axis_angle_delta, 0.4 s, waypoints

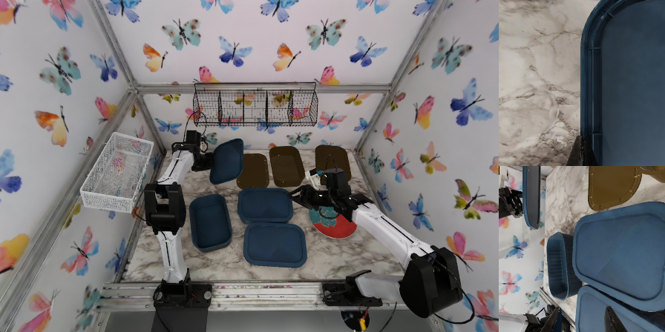R 304 -103 199, 38 74 -55, 4 -61 -79, 37. L 512 248 142, 45 -25 -86, 0 -96 28, 2. Camera -122 67 906, 64 0 -77, -1 -100 0

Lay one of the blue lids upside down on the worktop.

right position: 1.0 -2.5 -1.5; rotation: -0.97 0.08 -0.24 11.8; gripper: 3.8
left position: 3.1 5.0 -1.4; rotation: 0.99 0.12 0.06 16.2; gripper: 0.0
